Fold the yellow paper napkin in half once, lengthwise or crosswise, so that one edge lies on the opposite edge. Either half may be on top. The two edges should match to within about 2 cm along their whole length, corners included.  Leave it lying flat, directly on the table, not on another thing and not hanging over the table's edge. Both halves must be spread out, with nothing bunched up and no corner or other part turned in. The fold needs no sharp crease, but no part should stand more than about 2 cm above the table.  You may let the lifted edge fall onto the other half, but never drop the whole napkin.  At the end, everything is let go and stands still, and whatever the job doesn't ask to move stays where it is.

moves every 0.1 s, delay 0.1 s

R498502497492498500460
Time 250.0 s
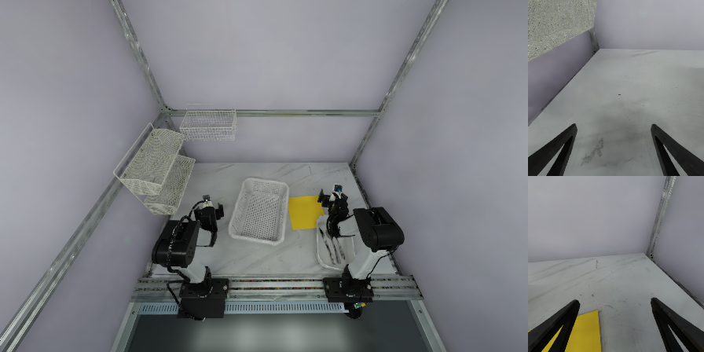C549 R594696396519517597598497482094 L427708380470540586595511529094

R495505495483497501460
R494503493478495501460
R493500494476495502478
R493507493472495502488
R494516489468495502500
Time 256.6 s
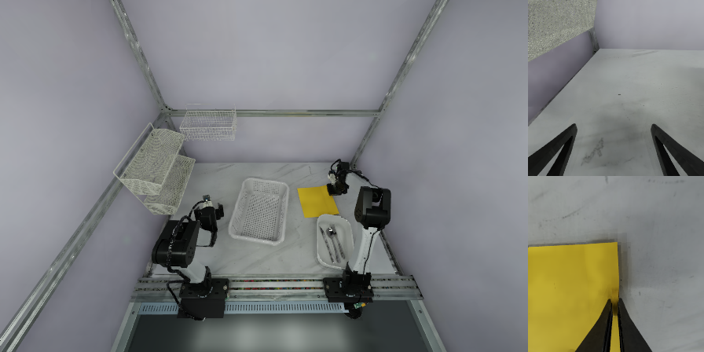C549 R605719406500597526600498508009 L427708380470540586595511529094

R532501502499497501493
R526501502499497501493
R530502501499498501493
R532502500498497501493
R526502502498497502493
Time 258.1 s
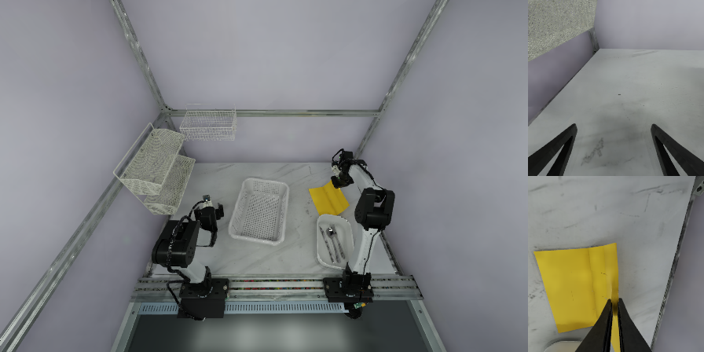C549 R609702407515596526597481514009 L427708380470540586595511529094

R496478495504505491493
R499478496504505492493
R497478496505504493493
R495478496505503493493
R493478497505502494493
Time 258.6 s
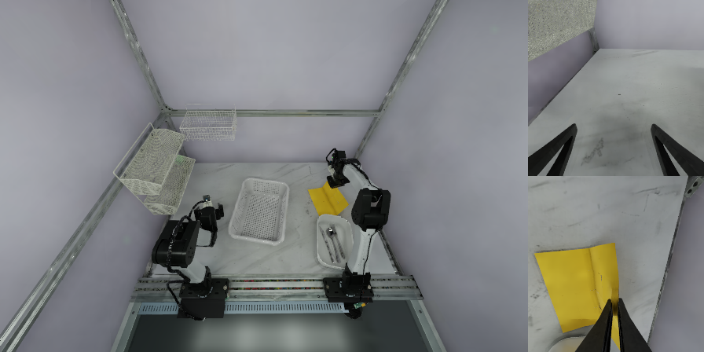C549 R604699406524594524595472513009 L427708380470540586595511529094

R497480497505502495493
R501482496504503497493
R503483497504503497493
R502483497504503497493
R502483497504502497493
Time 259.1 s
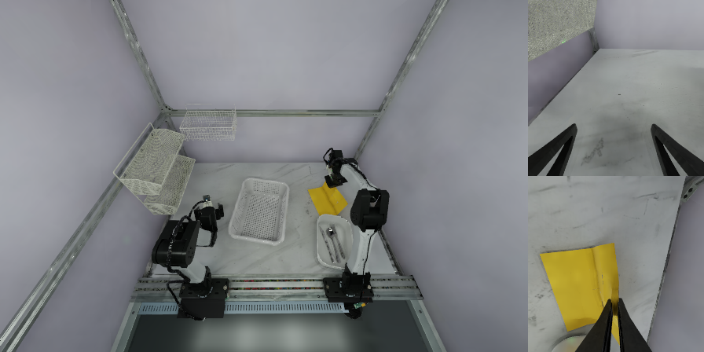C549 R602698406527593525594470513009 L427708380470540586595511529094

R502483497504502498493
R502483497504502498493
R501483497504502498493
R501483497504502498493
R501483497504502498493
R501483497504502498493
R501483497504502498493
R502485497503502498493
R501492498
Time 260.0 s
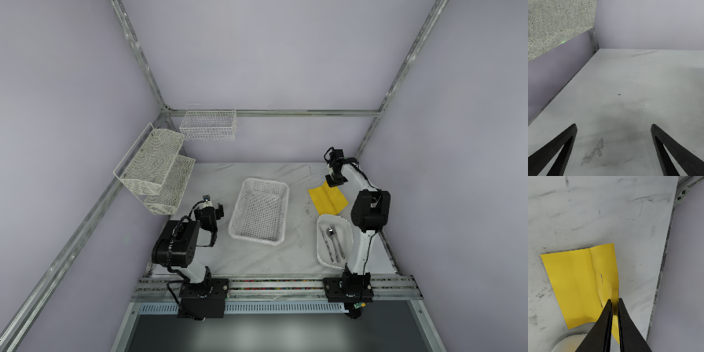C549 R603695406528592527594468511009 L427708380470540586595511529094

hold
R499504499
R499504499
R499504500
R499504500
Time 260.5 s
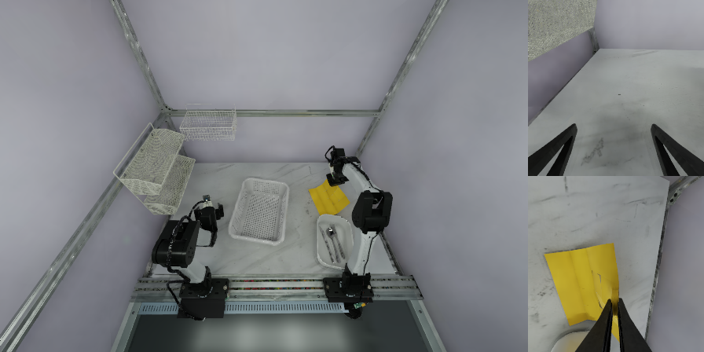C549 R603693405529592528594467509009 L427708380470540586595511529094

R499504500
R499504500
R499504500
R499504500
R499504500
R499504500
R500504500
R500504500
R500504500
R500504500
R488510499500500492493
R476517497501500484493
R468527497502500479493
R469530500504500477493
R485525504506503481493
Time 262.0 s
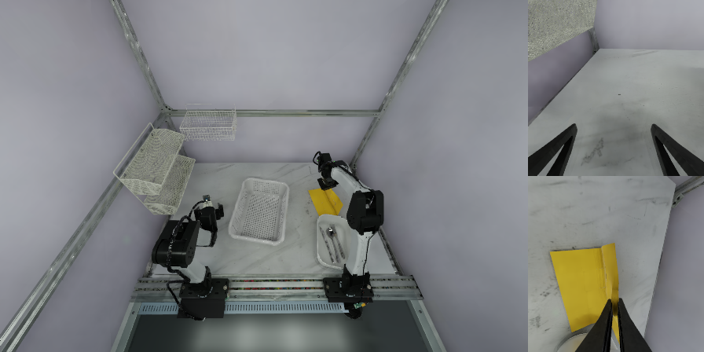C549 R595697403538588527589457513009 L427708380470540586595511529094

R490530505505504482493
R491534503504505483493
R492529503503504486493
R485530500502503491493
R484528499502503494493
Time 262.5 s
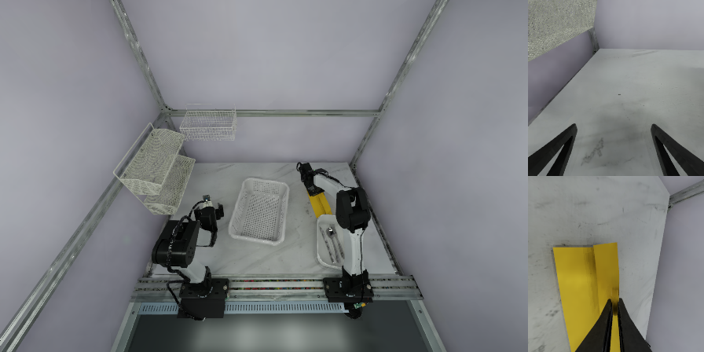C549 R584708403556577531578439512009 L427708380470540586595511529094

R489523499502503496493
R489523499501503497493
R487520499500502497493
R485521499
R488521499
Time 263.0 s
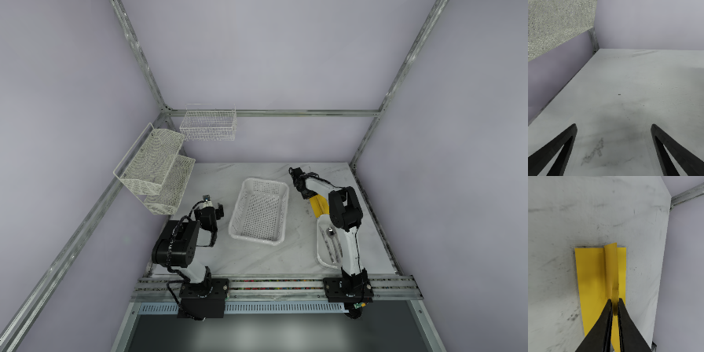C549 R577712403559574533576436509009 L427708380470540586595511529094

R491519497497502500493
R493512498498502501493
R492508499
R492508500
R490510498497501502493
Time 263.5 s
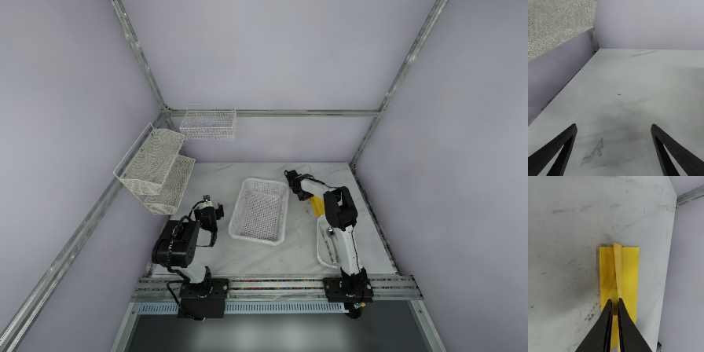C549 R573716403559574532576436508009 L427708380470540586595511529094

R490512498497501502493
R491512497496501502493
R494512497496501502493
R496511498496501501493
R498511498497500501493
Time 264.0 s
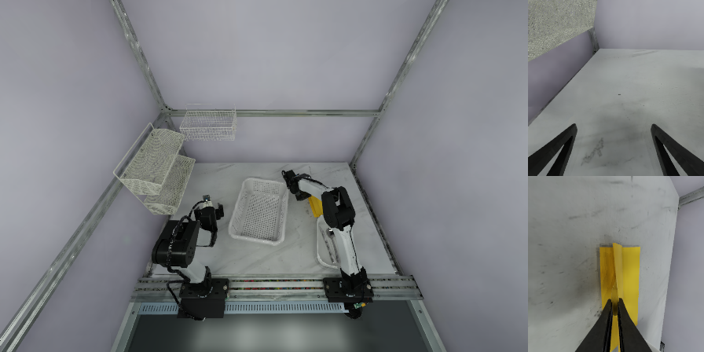C549 R570716403558575532577437507009 L427708380470540586595511529094

R499510498497500501493
R499510498497500501493
R499510498497500501493
R499510498497500501493
R499510498497500501493
R499510498497500501493
R500510498
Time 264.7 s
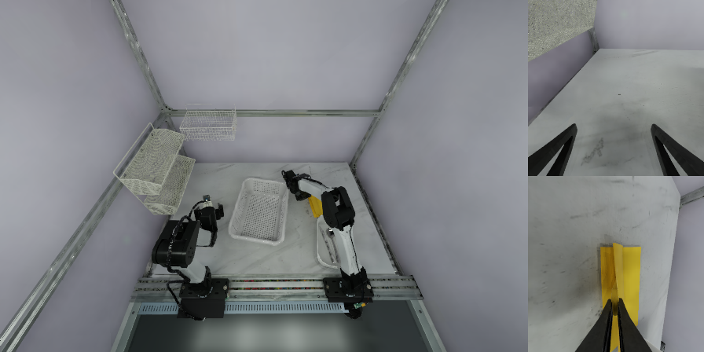C549 R570716403557575532578438507009 L427708380470540586595511529094

R500508499
R500505500
R501503500
R501503500
R500503500
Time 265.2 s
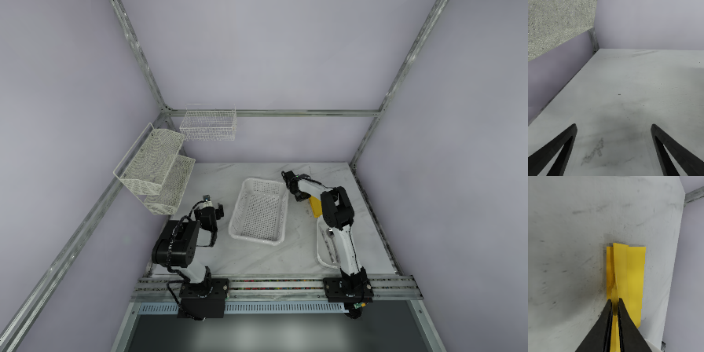C549 R569718402557576531578438508009 L427708380470540586595511529094

R500503500
R500503500
R501503500
R500503500
R500503500
R500503500
R501503500
R501503500499500500521
R500502500499500500521
R500502500499500500516
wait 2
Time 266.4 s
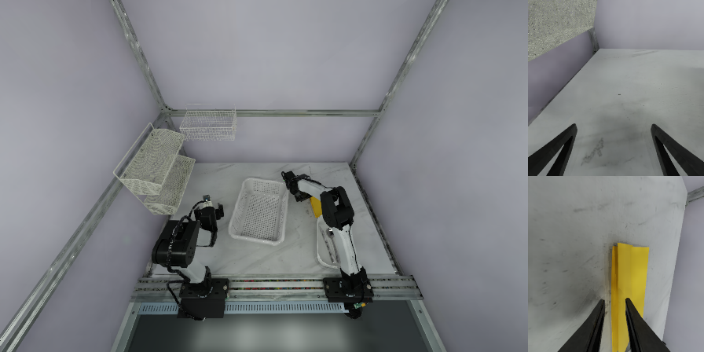C549 R569719402557576530578438509028 L427708380470540586595511529094

hold
R494485500499500504505
R488469499499500509505
R489454499499500517513
R494443497498500522510
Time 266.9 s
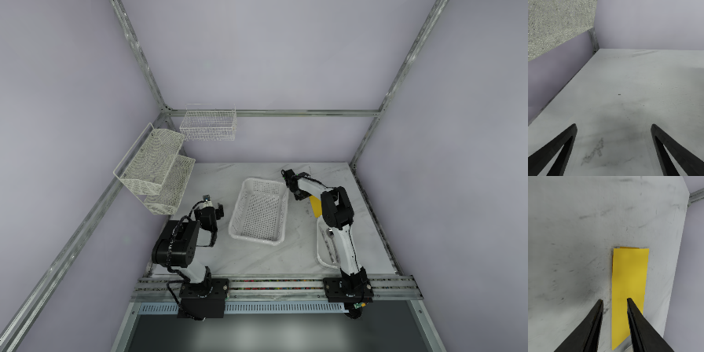C549 R567716403553579530581442510035 L427708380470540586595511529094

R501440496498500526515
R507438499499500528510
R506455498500499521506
R500473496500498513500
R494486495500497507500
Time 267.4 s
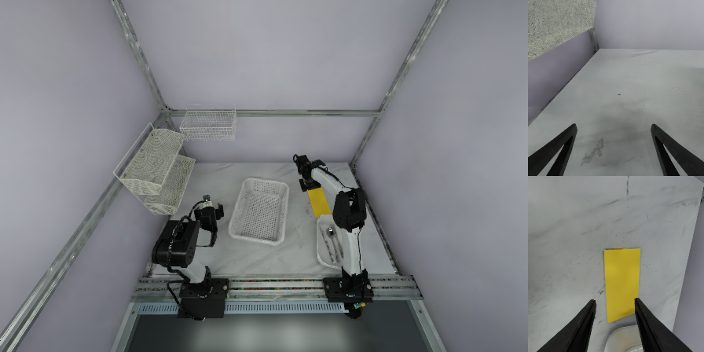C549 R569701404532591527593465507051 L427708380470540586595511529094

R492488496500496504500
R495487498501497503500
R496487499502497502500
R497486500503498502500
R497486501503498501500
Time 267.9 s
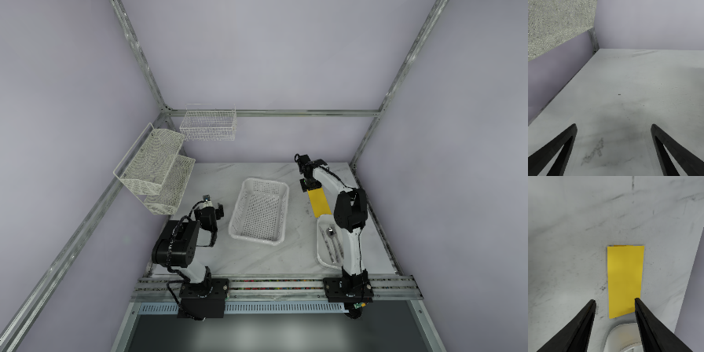C549 R569701402528593524595469509052 L427708380470540586595511529094

R497486501503498501500
R497486501503498501500
R497486501503498502500
R497486501503498502500
R497486501503498502500
R498486501504499501500
R498486501504499501500
R498486501504499501500
R498486501504499501500
R499486501504499501500
R499487501503499501500
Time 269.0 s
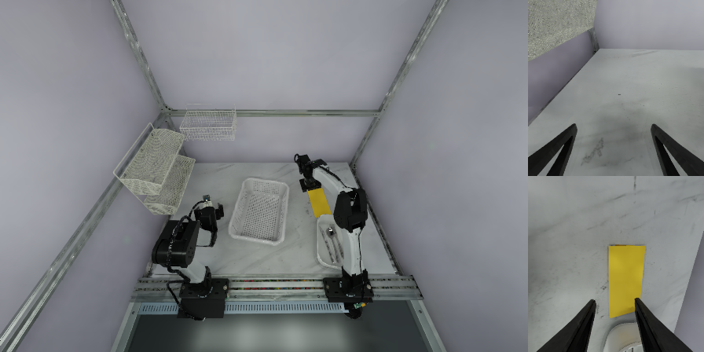C549 R568701402528593524595469510052 L427708380470540586595511529094

R500490501
R500495501
R500496501
R500496501
R500496501
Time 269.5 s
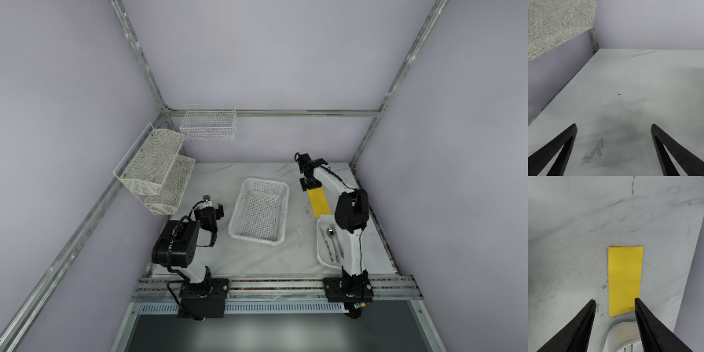C549 R568698402527593526595470510052 L427708380470540586595511529094

R500496501
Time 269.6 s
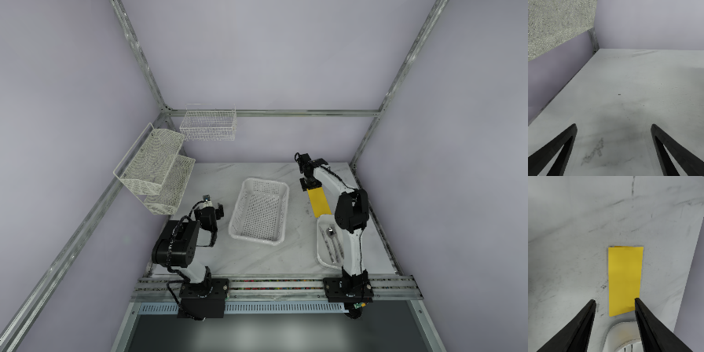C549 R568698402527593526595470510052 L427708380470540586595511529094

done
